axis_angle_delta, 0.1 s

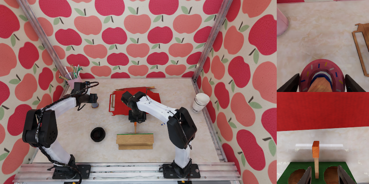R 257 -68 111, 6 -1 -100, 1 -100 1, 43. L 456 271 104, 65 -5 -76, -8 -100 0, 73. Camera -139 -82 861, 65 1 -76, -1 -100 -2

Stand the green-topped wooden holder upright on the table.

right position: 1.0 1.0 -0.8; rotation: 0.25 -0.95 -0.19 2.6; gripper: 4.3
left position: 0.0 0.0 0.0; gripper: 6.9
